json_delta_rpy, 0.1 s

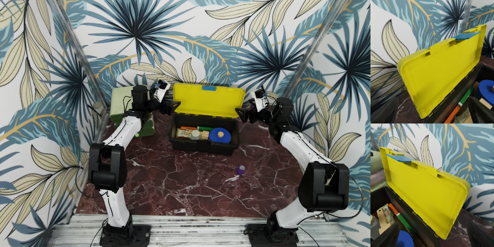R 490 -227 276, 79 56 -26, 58 -81 1, 88. L 538 117 279, 63 -74 -25, -76 -65 -1, 88. Camera -102 68 904, 61 -2 -79, -1 -100 1

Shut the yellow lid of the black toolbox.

{"right": {"grip": 1.00}, "left": {"grip": 1.00}}
